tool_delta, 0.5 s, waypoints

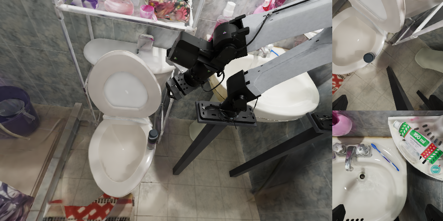R 696 134 595, 0 88 47, 100 0 -1, 95. L 122 420 390, -17 93 32, 77 -7 64, 95. Camera 449, 14 81 56, 99 -17 0

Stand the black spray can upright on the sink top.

R500500500 L470420614497521523500
